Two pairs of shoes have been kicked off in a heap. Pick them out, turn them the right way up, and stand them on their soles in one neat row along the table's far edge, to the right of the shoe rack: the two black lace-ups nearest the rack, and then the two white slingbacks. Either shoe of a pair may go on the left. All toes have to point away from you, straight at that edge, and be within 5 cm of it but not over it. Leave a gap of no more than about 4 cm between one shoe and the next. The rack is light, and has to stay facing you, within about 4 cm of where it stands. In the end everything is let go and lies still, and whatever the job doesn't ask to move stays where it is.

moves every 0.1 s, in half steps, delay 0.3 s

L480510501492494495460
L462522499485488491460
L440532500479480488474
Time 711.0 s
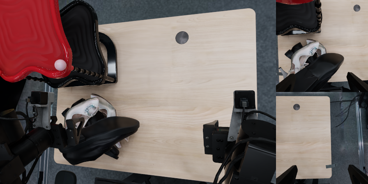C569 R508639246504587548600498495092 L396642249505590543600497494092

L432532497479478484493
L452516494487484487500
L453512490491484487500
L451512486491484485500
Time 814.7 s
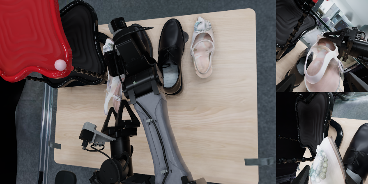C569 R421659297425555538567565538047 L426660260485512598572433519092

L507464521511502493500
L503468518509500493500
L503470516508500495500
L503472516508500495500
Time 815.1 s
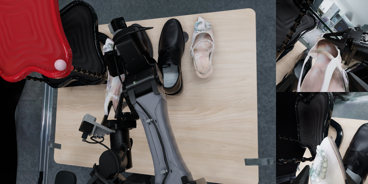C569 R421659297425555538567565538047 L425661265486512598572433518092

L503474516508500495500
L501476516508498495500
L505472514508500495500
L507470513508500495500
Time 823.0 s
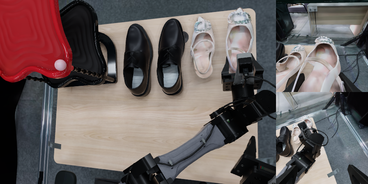C569 R524631235519570569592512463091 L512688295497530595600503502060

R526534478486514505500 L486536497500494506490
R524532480486512505500 L486534497500494504490
R517530483486510505500 L486530497500494504490
R513526487486506505500 L486522497502494504490
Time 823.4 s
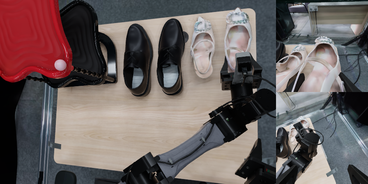C569 R527632233522570568590511459091 L511690296496530595600504503060

R511528489486506505500 L490506499502494502490
R511528489486506505500 L494494500504494498490
R511528489486506505500 L498488500
R511526489486506505500 L500490500
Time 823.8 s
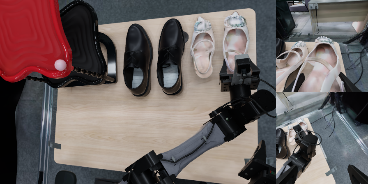C569 R528632232524571567589512456091 L510695295494532595600507504060

R509526489488504505500 L502492500
R507524492490502505500 L504494500
R502518494492502503500 L504494500
R498512498494500504500 L504494500
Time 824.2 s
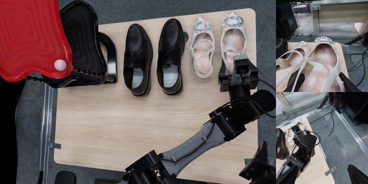C569 R529633231525572565589511455091 L509694295492530595600507506060

R498506500 L504494500
R498502502 L504494500
L502494500
R498496502 L502494500
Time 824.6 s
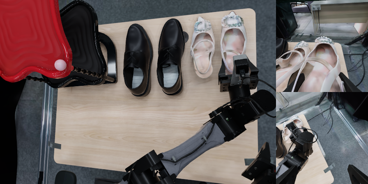C569 R530635230524575562588510453091 L509694295492530595600506506060

R498496502 L502494500
R498496502 L502494500
L502496500
L502496500
L502496500
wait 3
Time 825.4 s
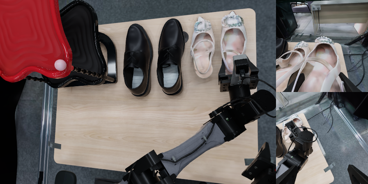C569 R530636230524575561588511453091 L509694295492530595600506506060

hold
L506500504505496492490
L510502507511492485490
L508518507509492489490
L500536502504494494490
L496546498
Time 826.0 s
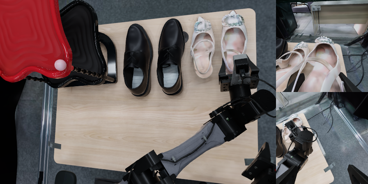C569 R530636230524575561588511453091 L510693296492529595600504507060

L496542496
L496534496
L494536496500498504490
L492542493498500506490
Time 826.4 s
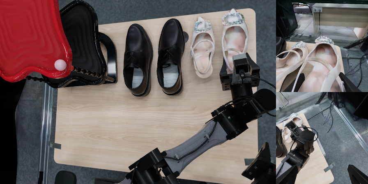C569 R530636230524575561588511453091 L510695297491527596600500509060

L492548493495500508490
L490552493495500510490
L490552493495502510490
L490548493495502510490
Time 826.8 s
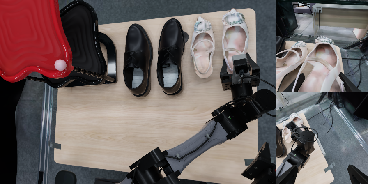C569 R530636230524575561588511453091 L510696297491526596600499510060

L490542493495502508490
L492540493495502508490
L492540493495500508490
L490540493495502510490
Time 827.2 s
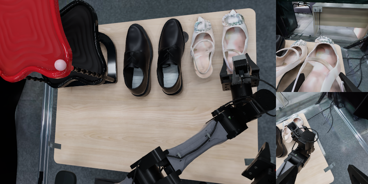C569 R530636230524575561588511453091 L510697297491527596600499510060

L492538493495502508490
L494528496496500506490
L500512500
hold
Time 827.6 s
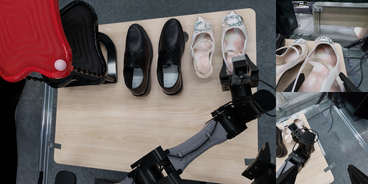C569 R530636230524575561588510453091 L510700296490527596600501510060

hold
L502502500500502502532
L502502500500502502532
L502502500500502502527
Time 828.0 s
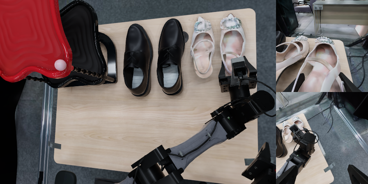C569 R530636230524575561588510453091 L509702296490528596599502510060

L500504500
L500506498
L500506498
L500506500
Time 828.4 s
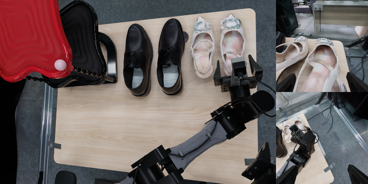C569 R530635230524575561588510453091 L509702296490527596600501510091

L500506500
L500506500
L500504498
L500504498
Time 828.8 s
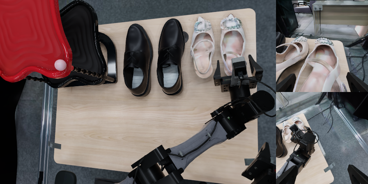C569 R530635230524575561588510453091 L509702296490527596600502509091

L500504498
hold
hold
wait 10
L496478478498496502500
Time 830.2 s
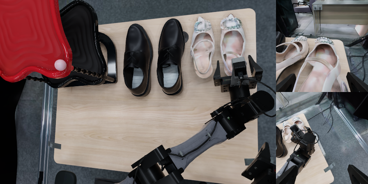C569 R530635230524575561588510453091 L509702296490528596600503509091

L489456453496494506500
L487438429495492508500
L488408415500492504500
L495368409504492498500
L495354405506494496500
L477362406502498500500
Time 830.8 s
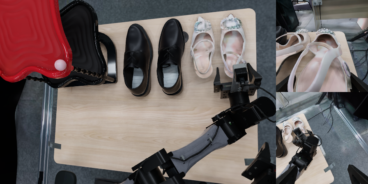C569 R530635230524575561588510453091 L509706289489532594599510508091

L455382406496502506500
L425414424491500511500
L408434443489500515500
L403452455487500515500
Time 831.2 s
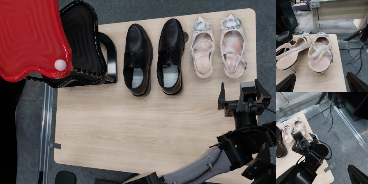C569 R530635230524575561588510453091 L511691274493534594599510504091

L405456461485500513500
L406450465483500507500
L406444467484502503500
L396426470482500495500
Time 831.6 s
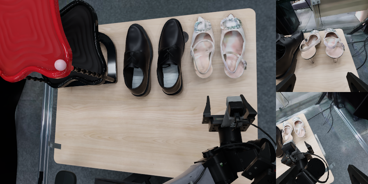C569 R530635230524575561588510453091 L499686264492539592598520501091

L386410473481500487500
L387398476483498481500
L394398474484498477500
L413412478492496477500
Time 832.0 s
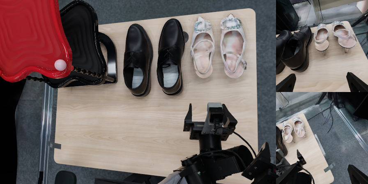C569 R530635230524575561588510453091 L488682259492547588597523496091

L425426482497496480500
L447456488499496488500
L465474491498496494500
L476482494
